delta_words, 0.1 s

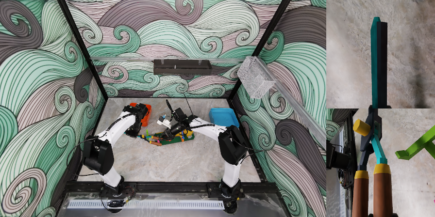R -10 745 389, -81 51 -28, 19 68 71, 17. L -182 744 416, -23 97 8, 26 -2 97, 12. Camera 887, 0 76 65, 100 -1 0

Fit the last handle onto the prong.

R left 16 up 13 away 7 tipaway 3 ccw 1 tipleft 3 close 15 L right 24 down 3 near 5 tipnear 2 cw 2 tipright 6 close 12
